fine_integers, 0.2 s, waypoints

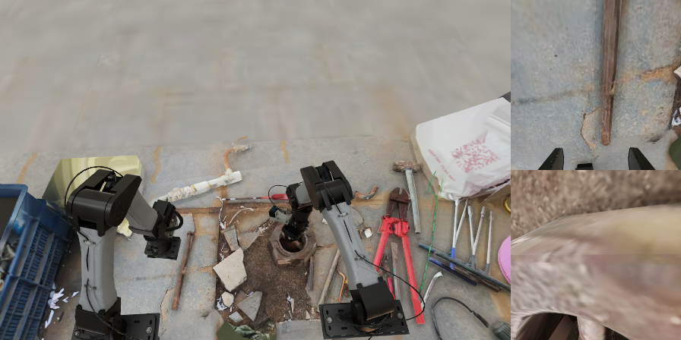R 333 -184 39, -22 22 -95, 74 -60 -31, 21. L 252 245 158, -1 0 -100, -14 -99 0, 49. Camera -112 -46 1201, 55 -2 -83, -5 -100 -1
33269,-18445,3885,-25710,-12151,1534,2128,25227,24474,15774,-31309,2279,161,4924

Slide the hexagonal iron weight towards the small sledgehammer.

36382,-20466,6085,-26437,-11071,1301,815,25228,24476,15776,-31305,2273,183,5040
